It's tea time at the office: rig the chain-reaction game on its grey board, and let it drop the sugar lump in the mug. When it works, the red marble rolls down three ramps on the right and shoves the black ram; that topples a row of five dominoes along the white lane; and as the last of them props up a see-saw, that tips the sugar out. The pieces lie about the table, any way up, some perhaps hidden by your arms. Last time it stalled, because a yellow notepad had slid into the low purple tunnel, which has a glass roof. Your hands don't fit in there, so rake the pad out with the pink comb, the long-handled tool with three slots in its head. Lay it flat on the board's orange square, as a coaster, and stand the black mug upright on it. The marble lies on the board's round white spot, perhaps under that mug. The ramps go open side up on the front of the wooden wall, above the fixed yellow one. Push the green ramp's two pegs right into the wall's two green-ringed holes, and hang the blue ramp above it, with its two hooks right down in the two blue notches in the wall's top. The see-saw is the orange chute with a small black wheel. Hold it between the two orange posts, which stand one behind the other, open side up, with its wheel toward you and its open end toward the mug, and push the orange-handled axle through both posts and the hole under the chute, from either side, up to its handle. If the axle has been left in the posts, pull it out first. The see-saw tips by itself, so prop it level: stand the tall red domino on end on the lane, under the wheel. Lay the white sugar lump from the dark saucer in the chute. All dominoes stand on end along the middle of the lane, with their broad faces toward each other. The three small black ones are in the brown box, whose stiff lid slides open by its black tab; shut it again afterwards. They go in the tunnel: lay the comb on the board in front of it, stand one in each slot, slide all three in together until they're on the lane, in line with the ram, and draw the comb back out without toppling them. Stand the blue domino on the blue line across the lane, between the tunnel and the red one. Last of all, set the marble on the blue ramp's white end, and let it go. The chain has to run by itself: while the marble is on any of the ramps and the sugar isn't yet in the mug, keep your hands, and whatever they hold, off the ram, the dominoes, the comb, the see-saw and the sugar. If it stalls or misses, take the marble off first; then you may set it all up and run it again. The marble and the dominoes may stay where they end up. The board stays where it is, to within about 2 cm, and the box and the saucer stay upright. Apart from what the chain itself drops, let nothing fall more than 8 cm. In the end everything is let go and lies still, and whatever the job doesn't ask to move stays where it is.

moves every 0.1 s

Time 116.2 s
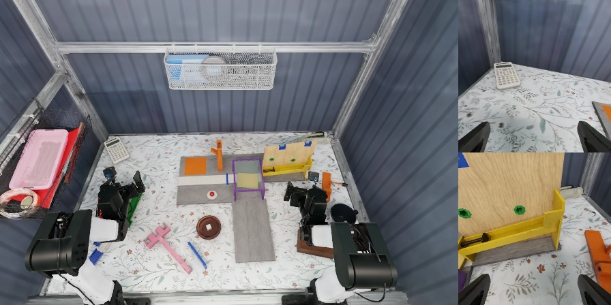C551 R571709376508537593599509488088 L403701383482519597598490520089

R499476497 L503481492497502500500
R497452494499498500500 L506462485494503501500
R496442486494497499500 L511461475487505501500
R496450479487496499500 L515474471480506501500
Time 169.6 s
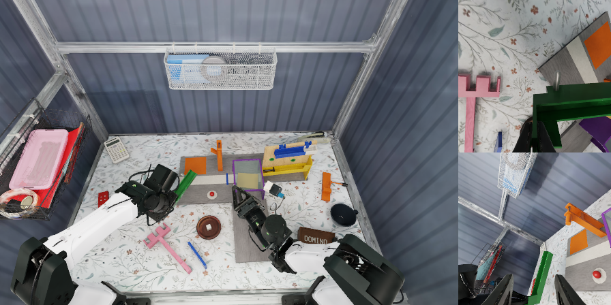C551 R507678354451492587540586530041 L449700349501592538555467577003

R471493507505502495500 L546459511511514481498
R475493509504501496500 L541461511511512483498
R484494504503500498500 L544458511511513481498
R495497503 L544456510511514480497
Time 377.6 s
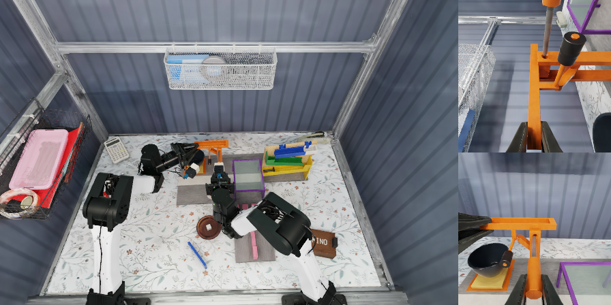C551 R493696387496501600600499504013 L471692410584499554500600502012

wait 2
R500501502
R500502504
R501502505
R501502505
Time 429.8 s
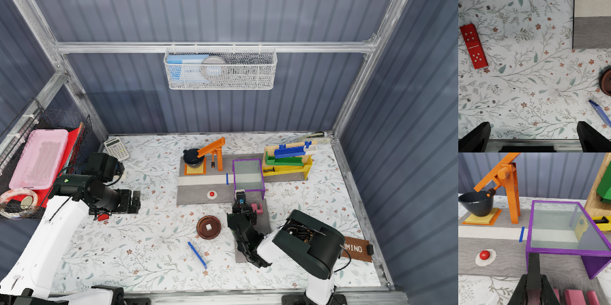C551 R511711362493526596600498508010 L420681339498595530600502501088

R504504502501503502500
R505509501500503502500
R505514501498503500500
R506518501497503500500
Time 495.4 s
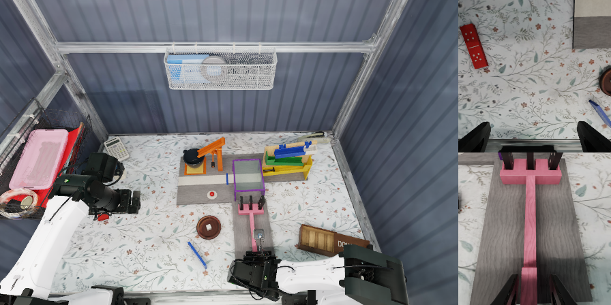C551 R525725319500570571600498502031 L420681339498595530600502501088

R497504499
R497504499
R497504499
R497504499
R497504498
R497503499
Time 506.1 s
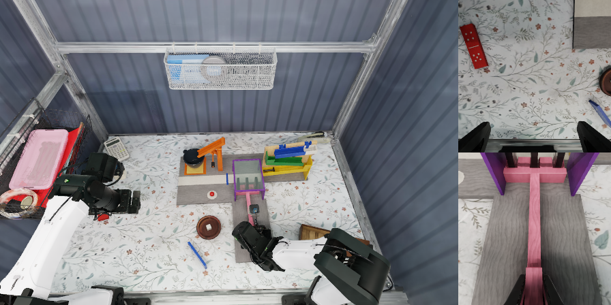C551 R523727342496569572600500506014 L420681339498595530600502501088

R493501524500496500500
R494501522500496500500
R495501516499497500500
R495501513499497500500
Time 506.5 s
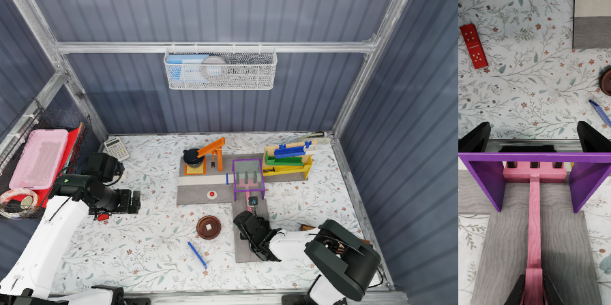C551 R522727350496569572600500506014 L420681339498595530600502501088

R495501510499497500500
R495501508500497501500
R496500507
R496501507
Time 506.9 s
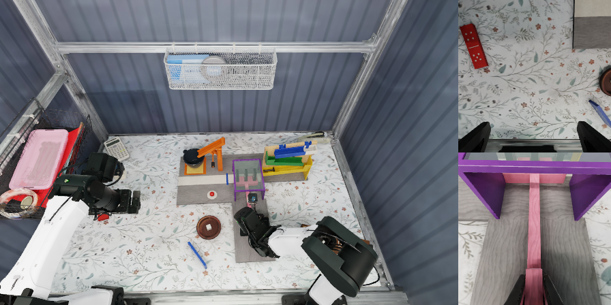C551 R522727353496569573600499506014 L420681339498595530600502501088

R497501507500498500500
R496501505
R497501502
R500500501500501500500
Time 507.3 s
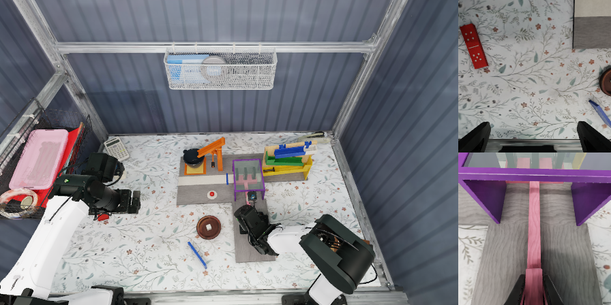C551 R522727354495569573600499507014 L420681339498595530600502501088

R502500502500502500500
R502500502
R502500502
R502500501
R502500501
R502500501
R502500501
R502500501
R502500500
R502500500
R502500500
R502500500
hold
R502500500
R502500501
R503500503501500500500
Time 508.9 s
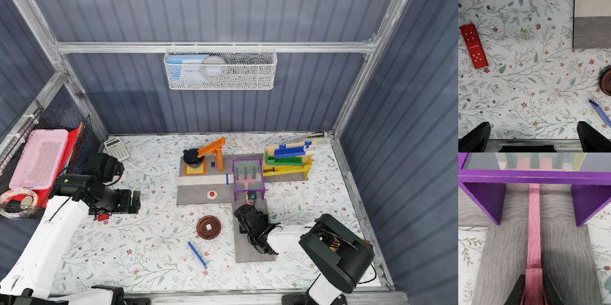C551 R522727355496569573600499506014 L420681339498595530600502501088

R503500504
R503500504
R502500503
hold
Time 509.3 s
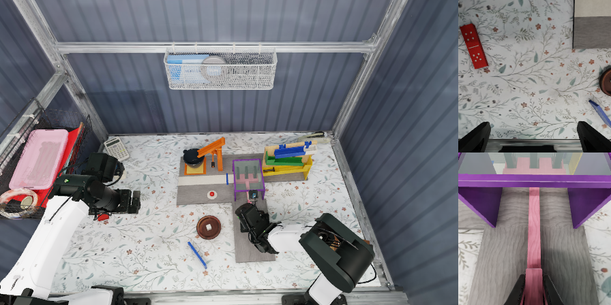C551 R523727355496569573600500505014 L420681339498595530600502501088

hold
hold
hold
R500499495
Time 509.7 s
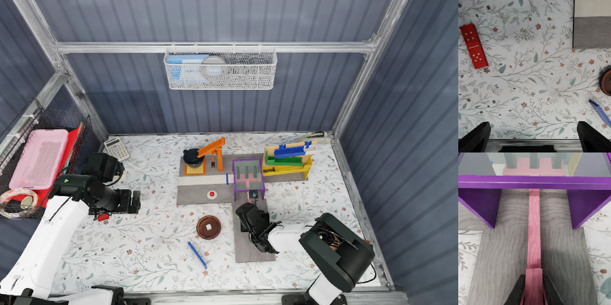C551 R523727356496568573600499505014 L420681339498595530600502501088

R501498489500499501500
R501498489
R506499488500500499500
R507500489499501497500
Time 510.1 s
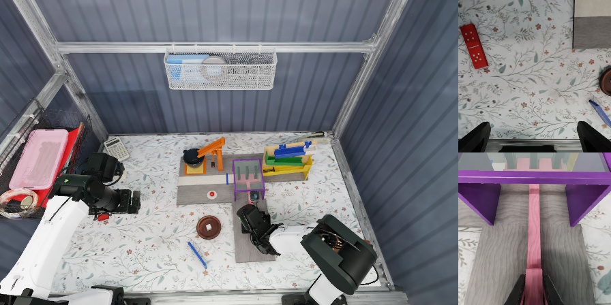C551 R524727354496568573600500506014 L420681339498595530600502501088

R508500489499502497500
R507500491499502497500
R507500492499502497500
R505500495499501498500
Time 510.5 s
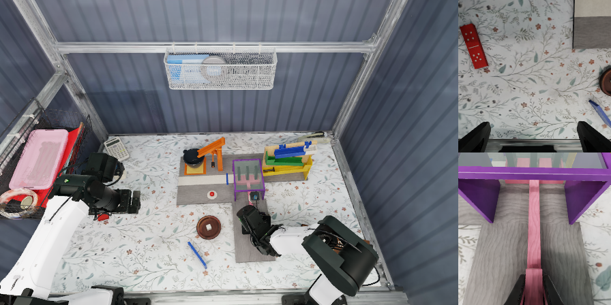C551 R524727354497568573600499506014 L420681339498595530600502501088

R503500497500501499500
R500500499
R498500500500500500500
hold
hold
R498500500
R498500500
hold
hold
R498500500
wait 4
R504504491499502498500
R509508482498503496500
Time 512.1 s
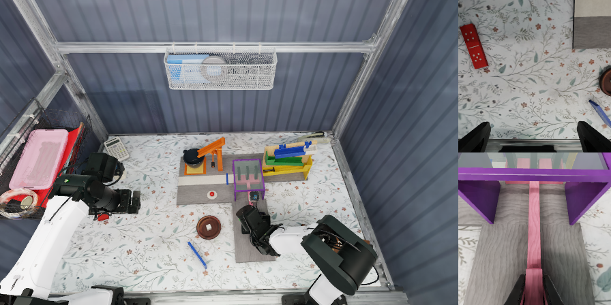C551 R524727354497568573600499505014 L420681339498595530600502501088

R510508479499504496500
R512508477499504496500
R515509474498504496500
R517510471497504496500
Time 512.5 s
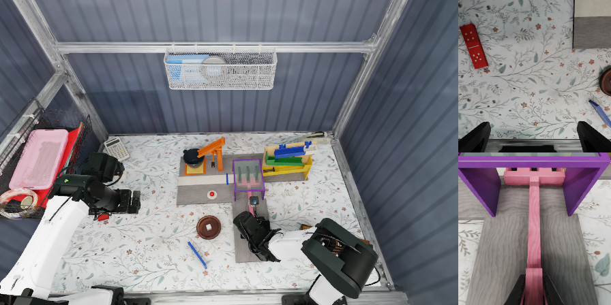C551 R524727350499566575600499502014 L420681339498595530600502501088

R518509463496504495500
R519509457496503495500
R519508455497503495500
R519508458497503495500
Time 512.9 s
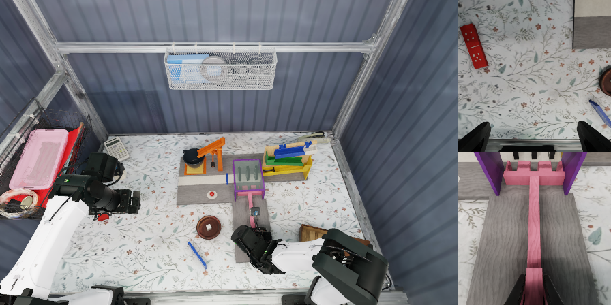C551 R524727339499566575600499502014 L420681339498595530600502501088

R517505464498503496500
R515503468499503497500
R515502470499502497500
R514501472500502497500
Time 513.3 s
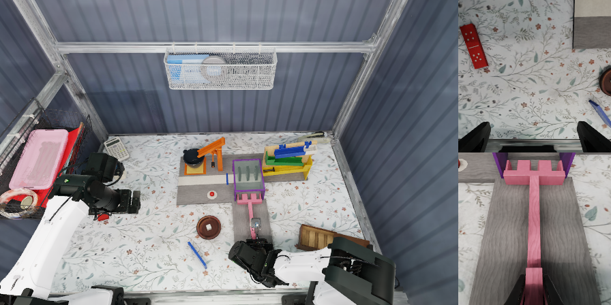C551 R524727330498567574600499503014 L420681339498595530600502501088

R514501481500503497500
R515502484500504497500
R515501486500503497500
R514501485500502497500
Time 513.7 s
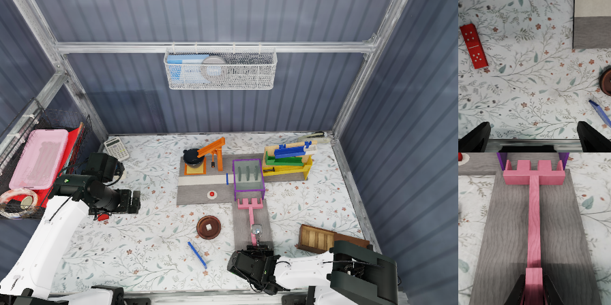C551 R524727325499567574600499503014 L420681339498595530600502501088

R510501487
R508501489500501499500
R506500491
R503500491500499500500
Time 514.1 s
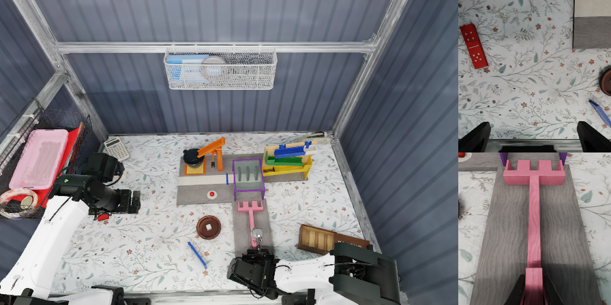C551 R524727322498567574600500503014 L420681339498595530600502501088

R502500491
R502500493
R504500495
R504500497
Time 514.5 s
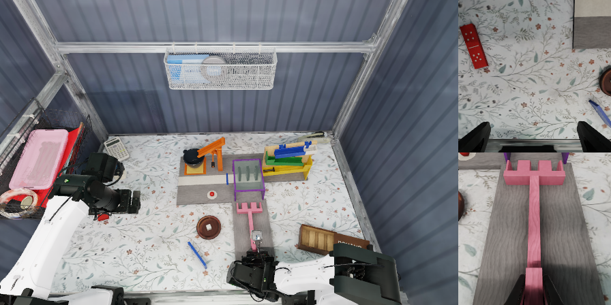C551 R523727321497566575600500504014 L420681339498595530600502501088

R505500497
R505500497
R505500497
R505500498
R505500498
R504500498
R504500498
R504500498
R504500498
R504500498
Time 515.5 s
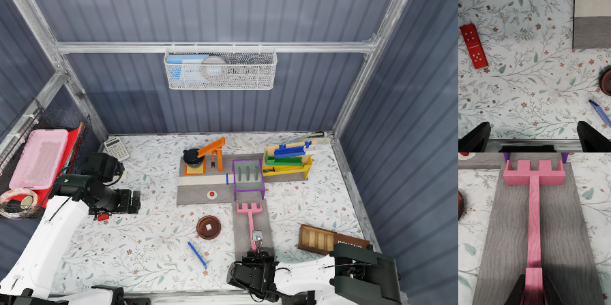C551 R523727320497567575600500504014 L420681339498595530600502501088

R504500498
R503500499
hold
hold
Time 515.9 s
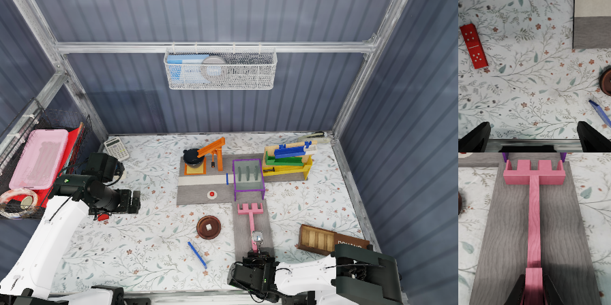C551 R524727320498567574600499504014 L420681339498595530600502501088

hold
R501500500500500500536
R501500500500500500536
R501500500500500500520
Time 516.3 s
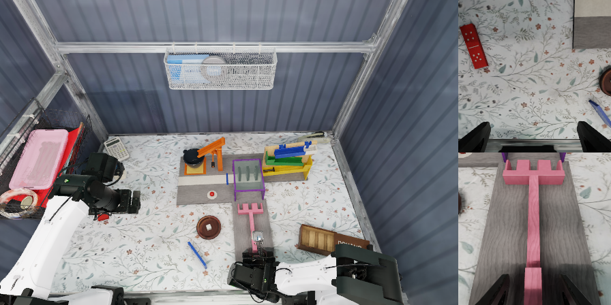C551 R524727320498567574600499503049 L420681339498595530600502501088

hold
hold
hold
L515502501503505496500
L531503502507509493500
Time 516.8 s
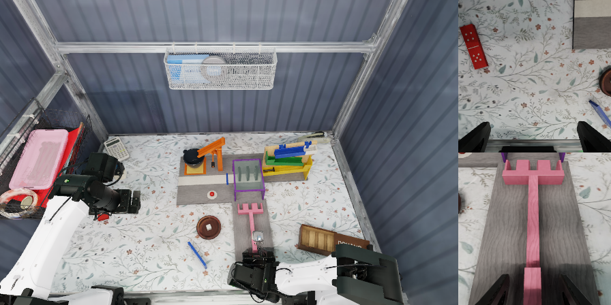C551 R524727320498567574600499503049 L421681339499595531600501499088

L537504502509511491500
R500493494499500501500 L544504502509513490500
R500486487499501502500 L546504503509514490500
R499481481498502503500 L548506503508514490500
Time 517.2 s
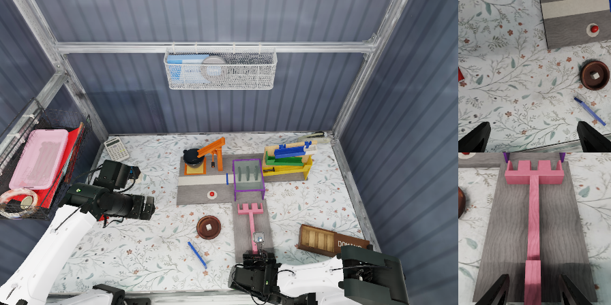C551 R524724317496567574600501504049 L433684338511593536599495484088

R506478481495503498500 L549507502508515490500
R516477483493504492500 L549506502509515490500
R524478485491503488500 L548504502509515490500
R532478489490504485500 L548506502508515491500
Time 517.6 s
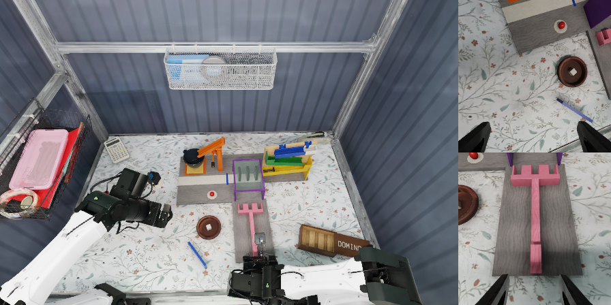C551 R525716313498571570600500503049 L447687337523590538594490467088

R538477493489505483500 L547508503507516492500
R541475496488505482500 L548512503506517492500
R544472497487506483500 L548513502505517492500
R544470496486505484500 L549512501506518492500
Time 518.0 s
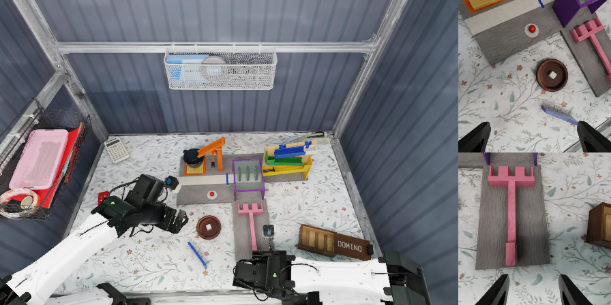C551 R533709312508577563600492497049 L458691336533587537588487454088

R545469495485504484500 L549508500507518492500
R545470494483503486500 L550507500508518491500
R545470493482502488500 L550507500508518491500
R543472492482501489500 L548507499508518491500
